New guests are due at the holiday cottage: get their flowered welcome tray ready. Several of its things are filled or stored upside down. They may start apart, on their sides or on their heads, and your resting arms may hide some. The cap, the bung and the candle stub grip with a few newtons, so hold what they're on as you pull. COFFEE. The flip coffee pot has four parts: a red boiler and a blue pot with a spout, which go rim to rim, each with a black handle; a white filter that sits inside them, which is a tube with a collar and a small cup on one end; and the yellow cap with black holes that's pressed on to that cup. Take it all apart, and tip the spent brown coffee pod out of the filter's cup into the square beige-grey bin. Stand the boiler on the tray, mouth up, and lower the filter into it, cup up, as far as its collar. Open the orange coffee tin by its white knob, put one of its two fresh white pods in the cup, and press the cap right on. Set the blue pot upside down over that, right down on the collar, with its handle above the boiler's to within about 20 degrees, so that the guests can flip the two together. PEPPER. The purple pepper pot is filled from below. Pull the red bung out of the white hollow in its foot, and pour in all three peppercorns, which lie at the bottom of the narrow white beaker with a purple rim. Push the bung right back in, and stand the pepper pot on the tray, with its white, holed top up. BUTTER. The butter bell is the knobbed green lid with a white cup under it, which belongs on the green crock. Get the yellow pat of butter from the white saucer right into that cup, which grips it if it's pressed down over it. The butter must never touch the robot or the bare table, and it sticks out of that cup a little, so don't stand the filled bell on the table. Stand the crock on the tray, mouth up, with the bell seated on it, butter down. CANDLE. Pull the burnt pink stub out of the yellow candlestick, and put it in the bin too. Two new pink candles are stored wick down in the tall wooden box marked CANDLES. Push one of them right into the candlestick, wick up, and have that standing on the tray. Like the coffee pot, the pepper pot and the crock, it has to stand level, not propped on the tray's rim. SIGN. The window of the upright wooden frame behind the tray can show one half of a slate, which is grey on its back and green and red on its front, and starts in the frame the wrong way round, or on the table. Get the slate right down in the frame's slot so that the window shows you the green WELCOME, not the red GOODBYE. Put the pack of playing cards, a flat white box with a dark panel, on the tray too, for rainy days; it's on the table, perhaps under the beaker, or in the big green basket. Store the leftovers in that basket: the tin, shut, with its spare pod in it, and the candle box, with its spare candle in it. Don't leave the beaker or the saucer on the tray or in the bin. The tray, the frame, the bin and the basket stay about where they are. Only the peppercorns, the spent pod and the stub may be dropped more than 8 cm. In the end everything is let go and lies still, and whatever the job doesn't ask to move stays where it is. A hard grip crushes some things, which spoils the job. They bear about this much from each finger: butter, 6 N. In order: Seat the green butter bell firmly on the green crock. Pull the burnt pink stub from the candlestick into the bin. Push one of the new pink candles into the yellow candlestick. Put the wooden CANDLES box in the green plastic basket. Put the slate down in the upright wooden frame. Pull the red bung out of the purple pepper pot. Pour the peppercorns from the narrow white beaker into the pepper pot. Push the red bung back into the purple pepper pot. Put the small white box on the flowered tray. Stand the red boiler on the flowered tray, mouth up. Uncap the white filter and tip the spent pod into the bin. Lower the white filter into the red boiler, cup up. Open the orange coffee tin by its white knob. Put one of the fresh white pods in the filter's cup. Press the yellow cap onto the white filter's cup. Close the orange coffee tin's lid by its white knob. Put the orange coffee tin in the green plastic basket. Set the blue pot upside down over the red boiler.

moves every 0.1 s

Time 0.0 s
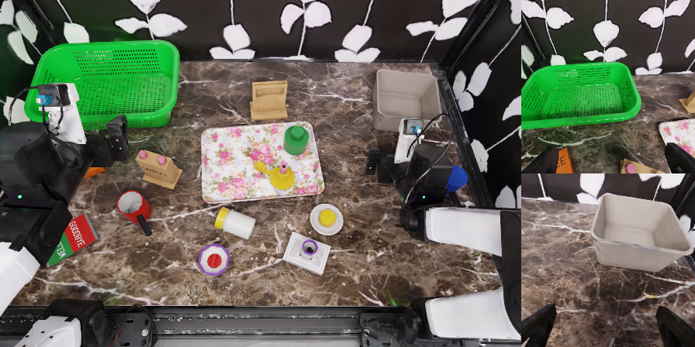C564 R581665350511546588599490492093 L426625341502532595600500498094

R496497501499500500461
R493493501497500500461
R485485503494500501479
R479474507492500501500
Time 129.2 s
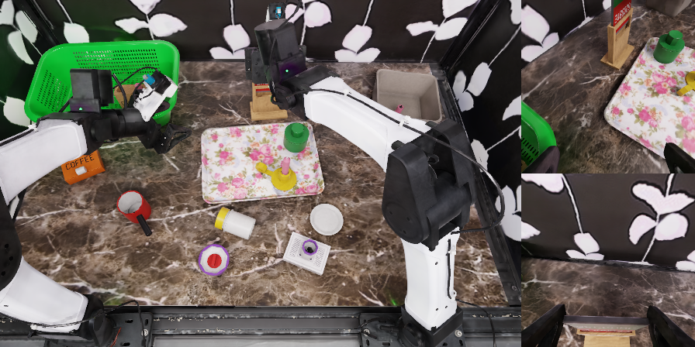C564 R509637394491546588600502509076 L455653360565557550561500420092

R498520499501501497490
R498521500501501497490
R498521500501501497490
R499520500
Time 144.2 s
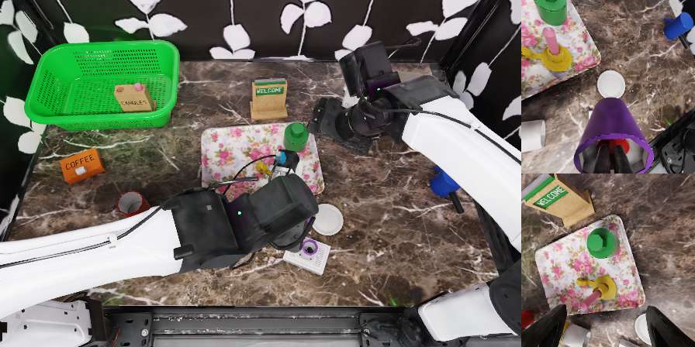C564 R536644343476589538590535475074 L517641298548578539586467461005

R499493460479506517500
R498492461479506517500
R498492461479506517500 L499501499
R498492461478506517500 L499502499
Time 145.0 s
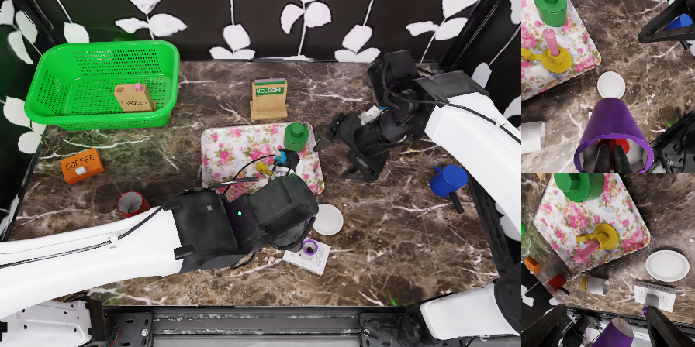C564 R536645326452587507572544447074 L517642298548578540586467461005

R496497459475505517500
R495497460475505517500
R494496462475505517500
R493498463474505517500
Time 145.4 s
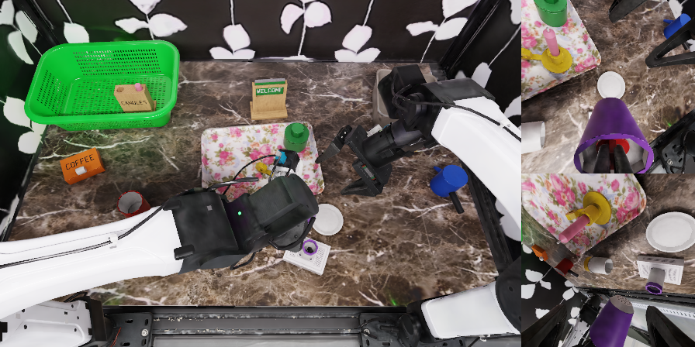C564 R535645318439579494563543435074 L517642298548578540586467461005

R492499465473506517500
R492499467473506516500
R493498473479504513500
R493496476479504513500
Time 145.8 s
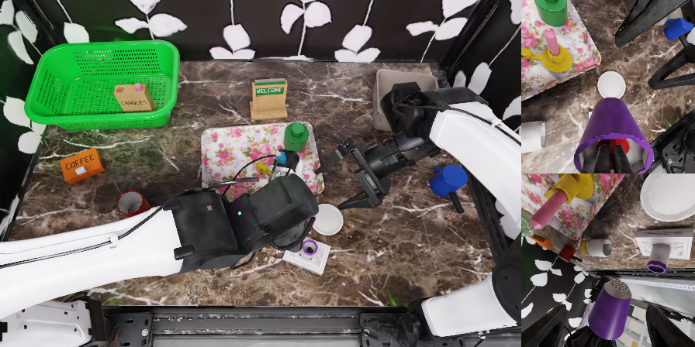C564 R534646312429568483554537425074 L517642298548578540586467461005

R493496478480504513500
R494497479480504511500
R493496479480504512500
R492495480480504512500
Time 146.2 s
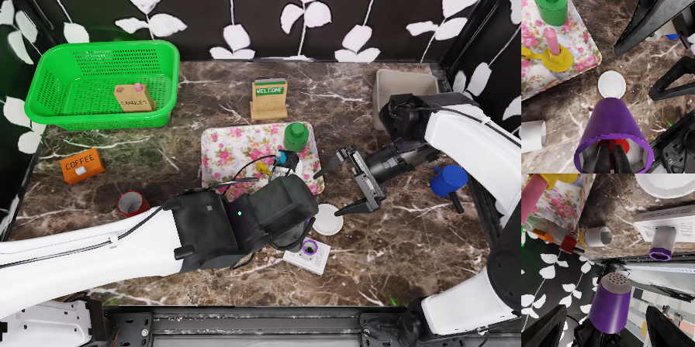C564 R532647309422559477548531418074 L516642298548578540586467461005

R493495481481504512500
R493495483481504511500
R493493485482504511500
R494492487485503509500
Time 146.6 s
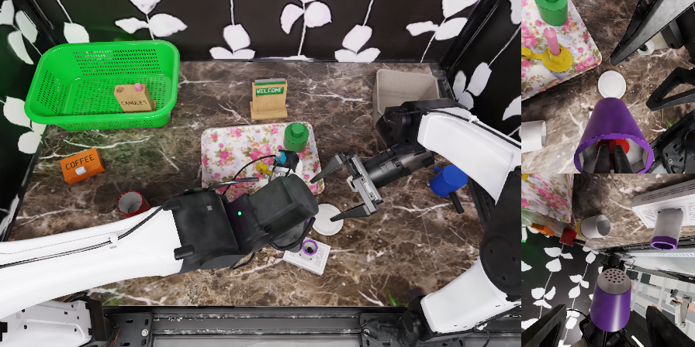C564 R530648307417549472543524413074 L516642298548578540586467461005

R496492488489503507500
R498492488491502505500
R499492489492502504500
R499492490493501503500
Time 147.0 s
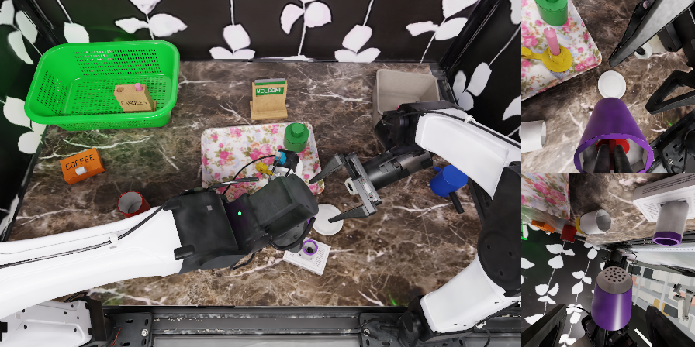C564 R530647307416545472542523412074 L516642298548578540586467461005

R500493490493501503500
R500494490494501502500
R500496493495501501500
R500497496
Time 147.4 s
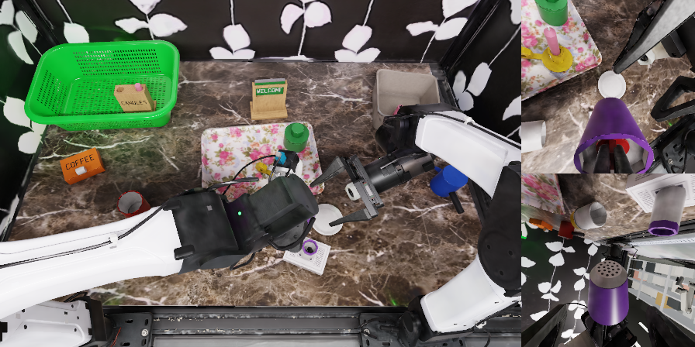C564 R530646305414542470540519410074 L516642298548578540586467461005

R500497498
hold
hold
hold
hold
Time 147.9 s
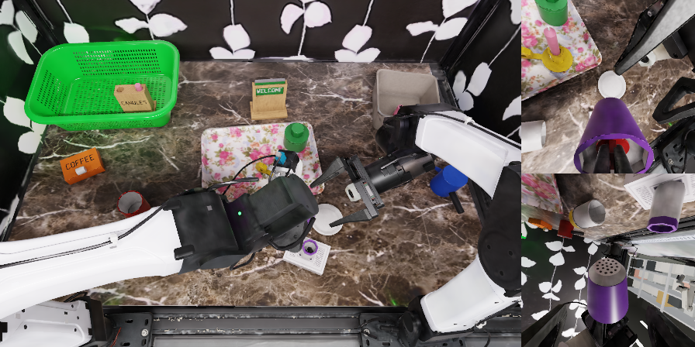C564 R530646304414542470540518410074 L516642298548578540586467461005

R491504497501499500500
R483509494501498501500
R483510495
R481510498
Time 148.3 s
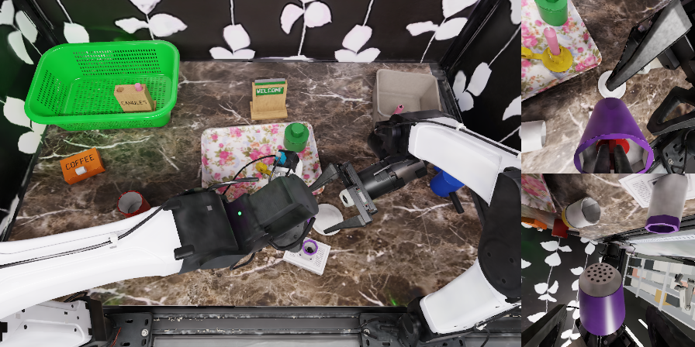C564 R526648301415541468542517411074 L516642298548578540586467461005

R483508502503501501500
R483508502503501501500
R485507502503501501500
R488505504503501501500
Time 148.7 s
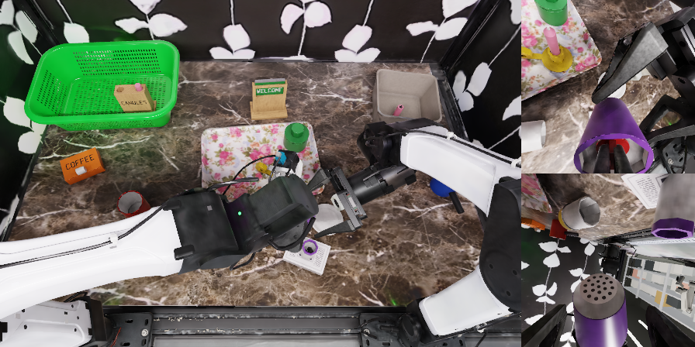C564 R522650300415541468542517411074 L517642298548578539586467461005

R489505504503501501500
R489504503
R488504502
R488504502
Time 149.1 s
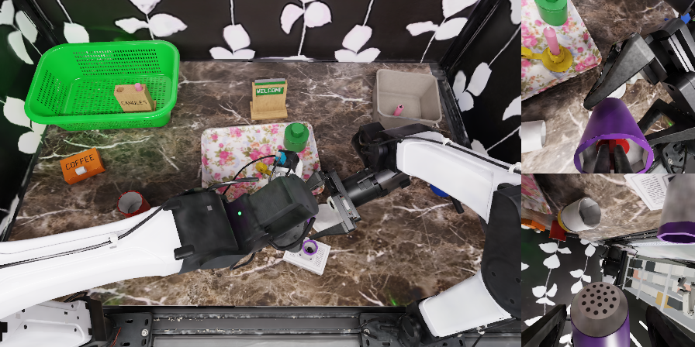C564 R520651300414541469541518411074 L517642298548578539586467461005

R490503503
R493502504
R495501504
R496500504
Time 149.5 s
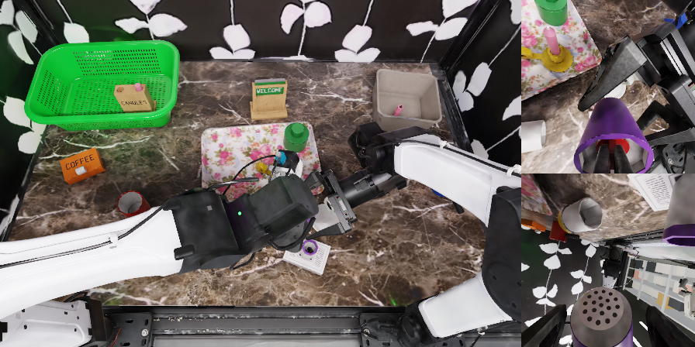C564 R519652300414541469541518410074 L517642298548578539586467461005

R496500503
R496500503
R497500502
R498500502
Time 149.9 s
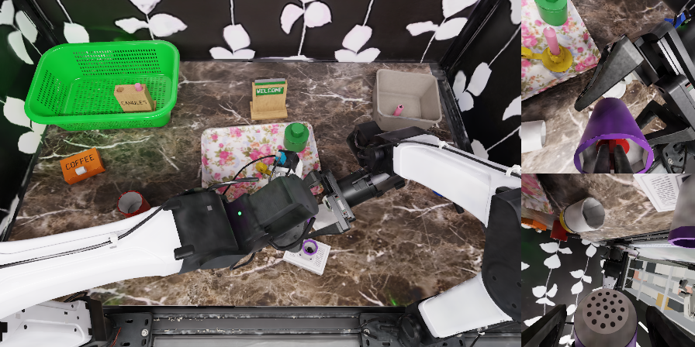C564 R518652300414541470541519411074 L517642298548578539586467461005

hold
hold
hold
hold
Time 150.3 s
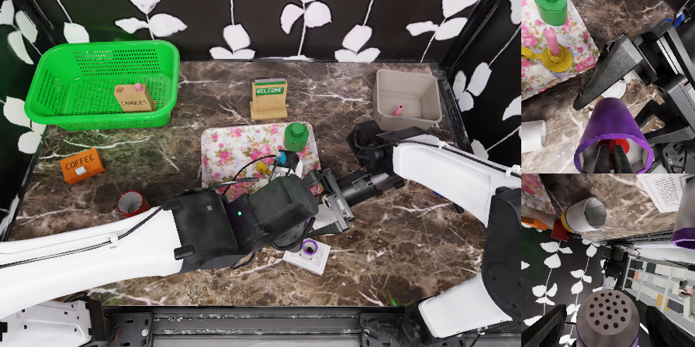C564 R518652301414541470541520411074 L517642298548578539586467461005

R500500500500500500466
R500500500500500500466
R500500500500500500481
R500500500500500500489
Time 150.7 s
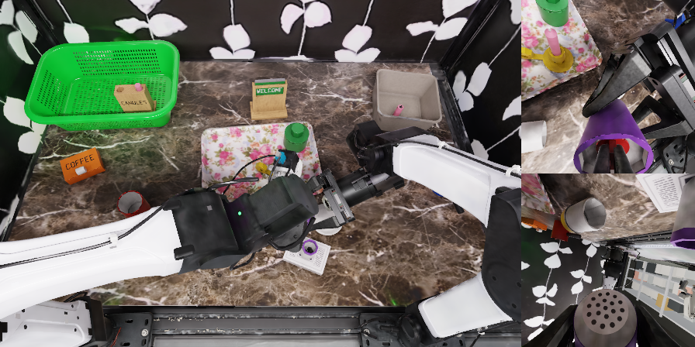C564 R518652301414541470541520411052 L516642298548578540586467461005

R500500500500500500489
R500500500500500500489
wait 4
R502501502 L499499499
R503502503 L498497499
R504504504 L497496498
R505506505 L496494498
R505508505 L495492497
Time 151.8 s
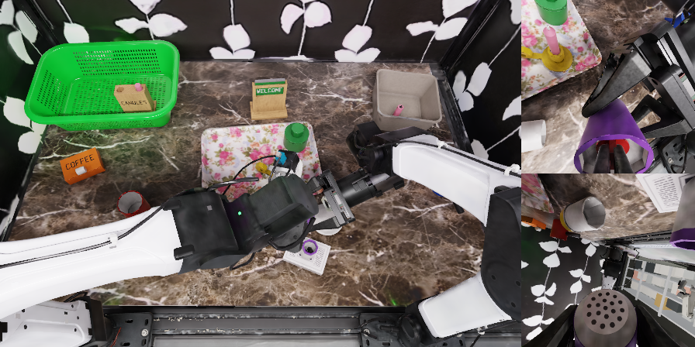C564 R518652300414540469541520411052 L516642298548579539586467461005

R506509506 L494490496
R508511508 L493488495
R508512509 L491486495
R507510508 L492490496
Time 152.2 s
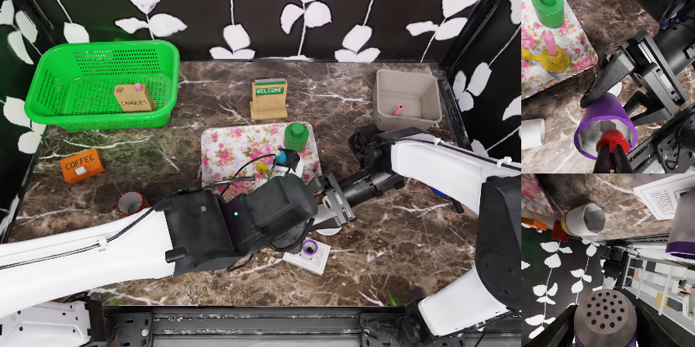C564 R519654301413540469541520411052 L516638297550577539585465460005

R506509506 L490495497
R506508507 L489499496499498503496
R507509507 L488499496499498503496
R506507506 L489498497499498502496
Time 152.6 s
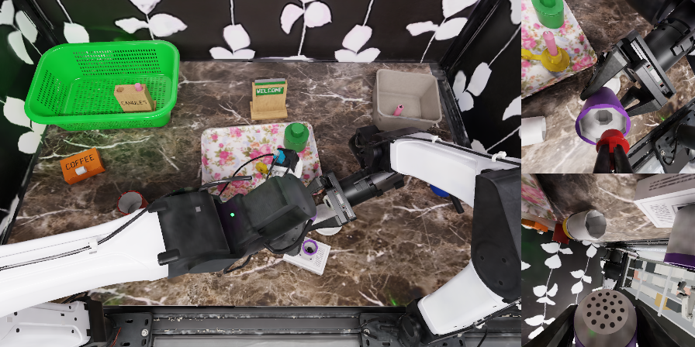C564 R520656302413540470541521411052 L516637296550577539585466459005

R505505504 L490499499500498502496
R504503503 L491500500500498502496
R504503503 L492501500500498502496
R504503503 L492501500500497502496
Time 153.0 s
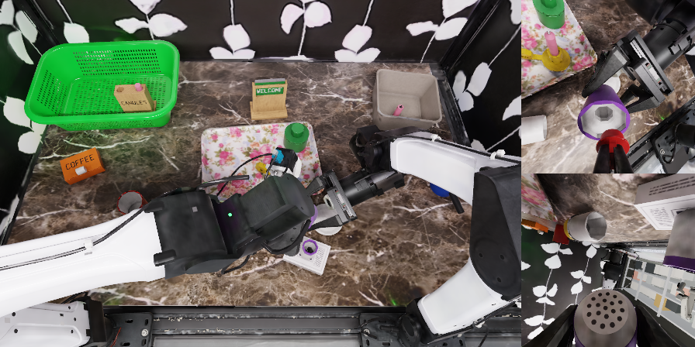C564 R521656303414540470541521411052 L515636296550577539585466459005

R503503502 L492501500500497502496
R502502500 L493501501
L494501501
L496502501
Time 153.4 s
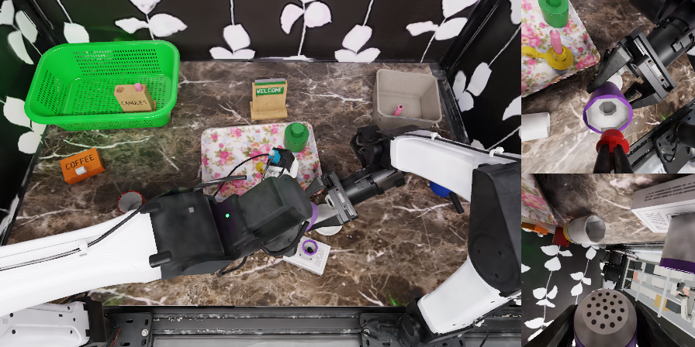C564 R521657303414541469541520411052 L514636296549578539586466460005

L498502501
L499503501
L499502500
L500502500
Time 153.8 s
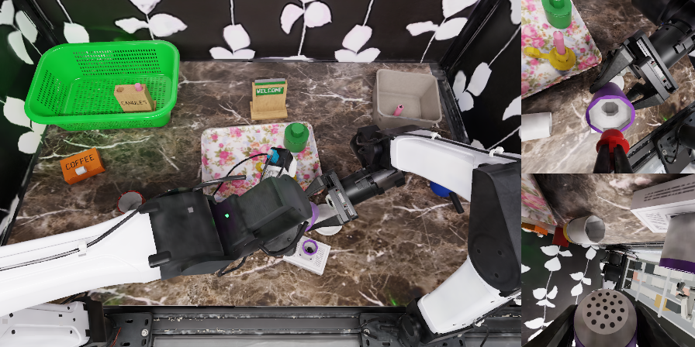C564 R521657303414541469541520411052 L513636296548578540586467461005

L500503500
L500502500
L500502500
L500502500
L500502500
L500502500
L500502500
L493500500498501503496
L487498500497502505496
L477500496493504510496
L470500492491506513496
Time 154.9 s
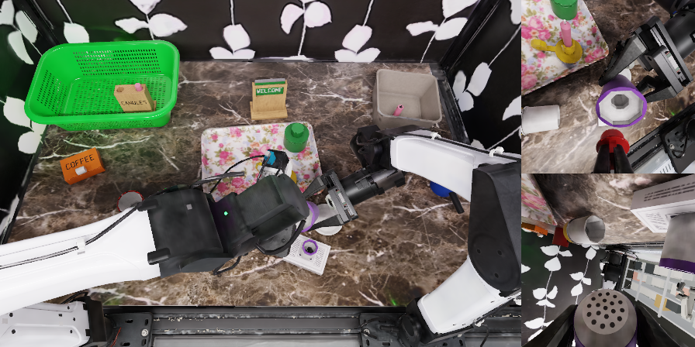C564 R521657303414541469541520411052 L509638295543582537588471462005

L466504490489507514496
L463512486488509516496
L462520485487509516496
L464524485487509516496
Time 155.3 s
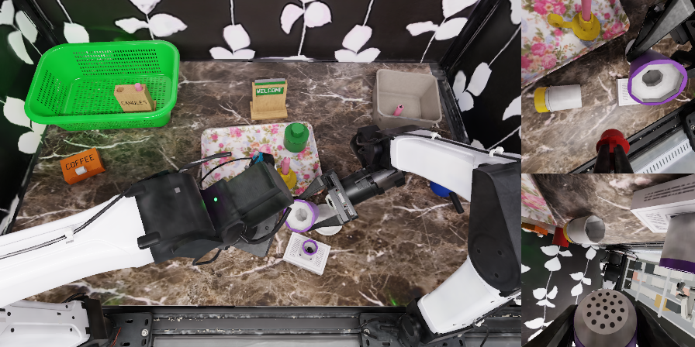C564 R521657303414541469541520411052 L500641293532591526589480460005

L464528485488509515496
L464532484488509516496
L465533484488509515496
L468532486488508514496
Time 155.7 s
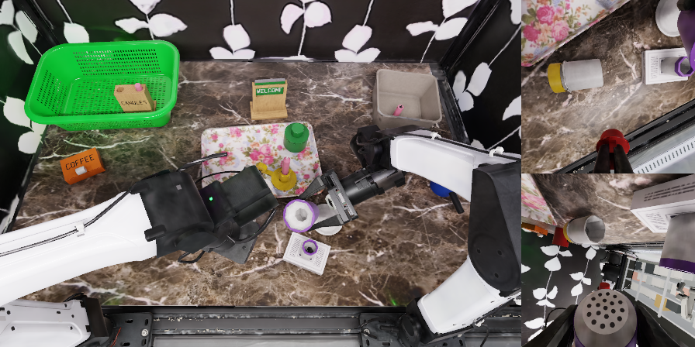C564 R521657303414541469541520411052 L490651290519597515589489456005

L470534487488508513496
L471535488488508513496
L475539488489507512496
L478542489490506511496
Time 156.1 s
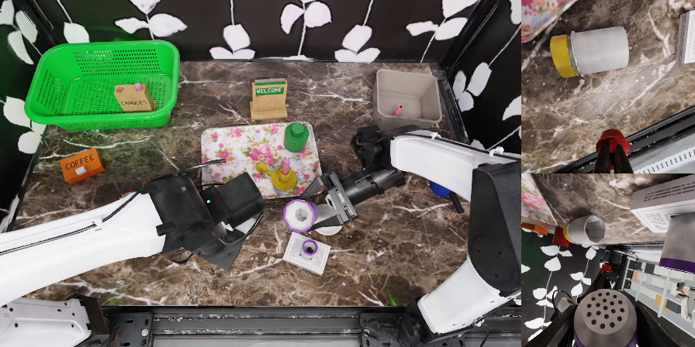C564 R521657303414541469541520411052 L481661287508600506587496452005

L485541491492505508496
L492536495494504505496
L497530498496503502496
L500525499497502500496
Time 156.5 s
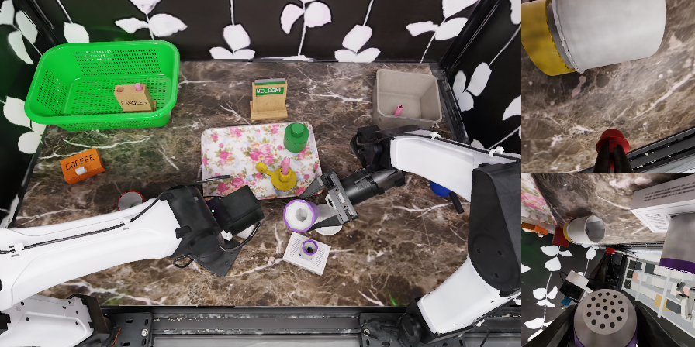C564 R521657303414541469541520411052 L478671286502600502586499449005

L500521499
L500518499
L500516499497501501496
L499513498497501501496
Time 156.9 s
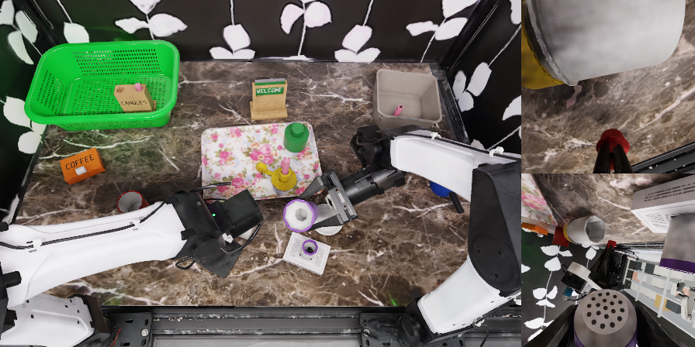C564 R521657303414541469541520411052 L479675287503600502586498449005

L498513497497501501496
L496514496497500501496
L496515496496500502496
L497513497496500502496
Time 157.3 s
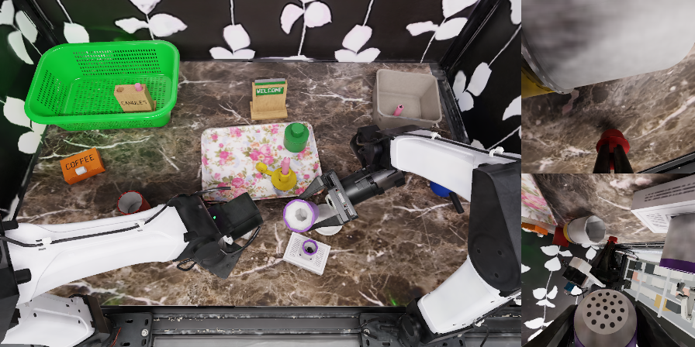C564 R521657303414541469541520411052 L479678287504600502586498449005

L497510497496500502496
L496507497497500502496
L495506496497501502496
L495506496496501502496
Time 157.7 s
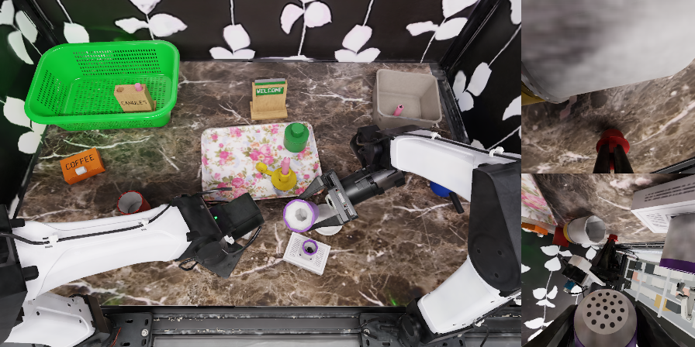C564 R521657303414541469541520411052 L479679287504600503586498449005

L495506495496501502496
L496505496497500502496
L496503496498500502496
L497501497
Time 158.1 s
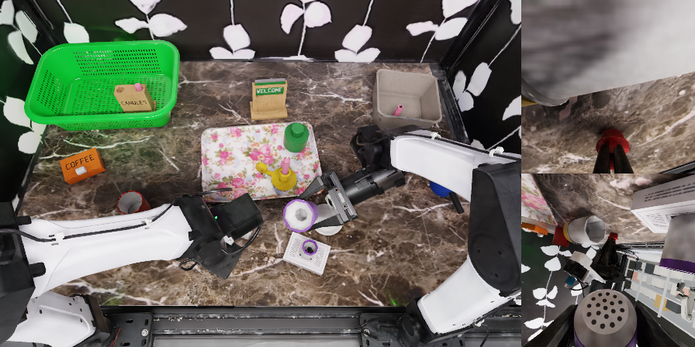C564 R521657303414541469541520411052 L478680286503600501586498449005

L498500498
L498500498
L498500499
hold
hold
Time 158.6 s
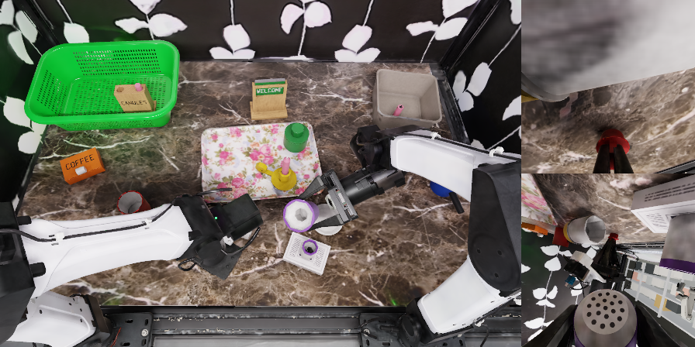C564 R521657303414541469541520411052 L478680286502600500586499449005

hold
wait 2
R505492505500503500490 L501500500500500500518
R511483509500505500490 L501500500500500500518
R520482517500510500490 L501500500500500499514
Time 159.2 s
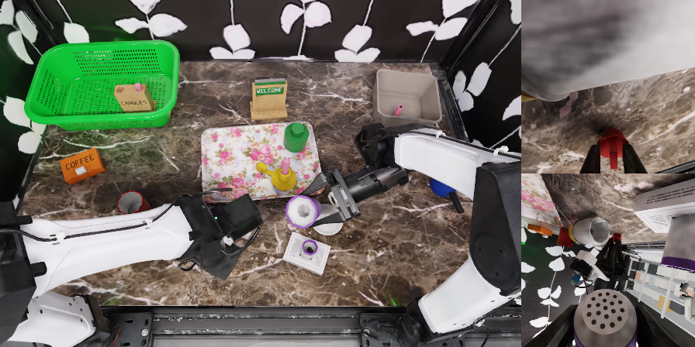C564 R523656306413541473538520410052 L478680286501600500586499449021

R526484520500513500490
R527498518500513500490 L501493501
R524509516500511500490 L501487502
R513510508500506500490 L501474501
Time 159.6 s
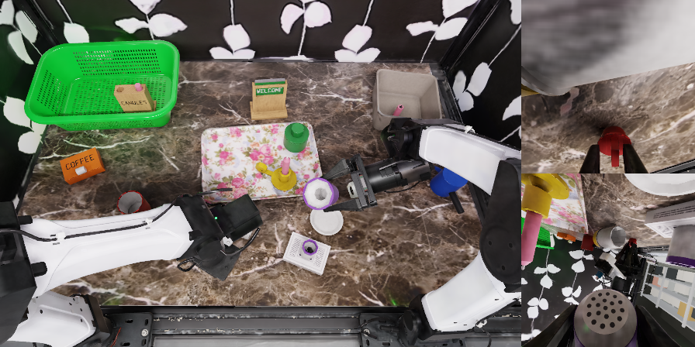C564 R532655313410541486524520405052 L477680285500600499586499449022

R505509501 L504461502
R500505496 L508454503504502495500
R499503496 L509454502506503493500
R499503495 L513469500509506491533
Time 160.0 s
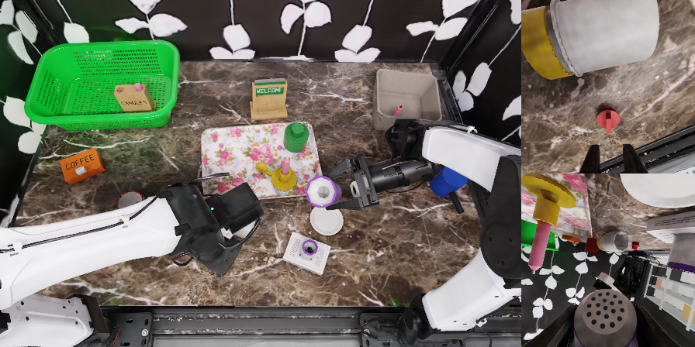C564 R533656314410542488522521405052 L479669286505600502585497448030

R499503495 L519480500511509488533
R499502496 L525489502515510484518
R499501497 L529495505517511482500
L533495508519511479500
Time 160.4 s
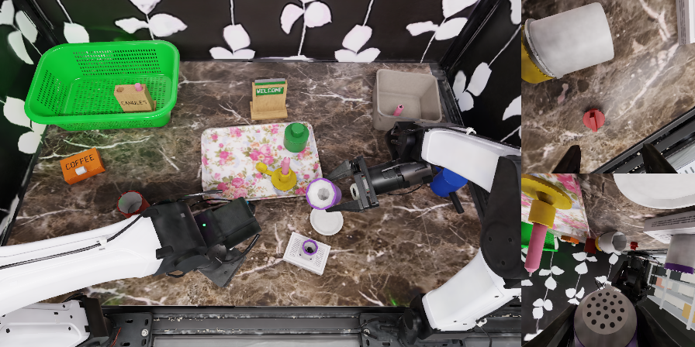C564 R533657314410541488522520404052 L483668284516598509579493439055

L539492511521511477500
L541490513522511475500
L543488513522511474500
L544486514522511474500
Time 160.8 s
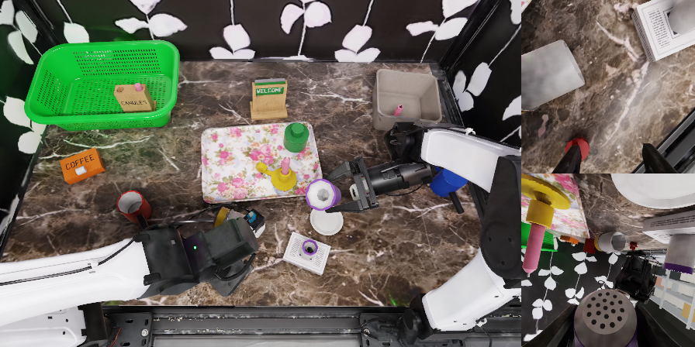C564 R533657313410541487522519404052 L490671284534592520570490429055

L546484513522511473500
L547482513523511472500
L547480512523511472500
L548479512523511471500
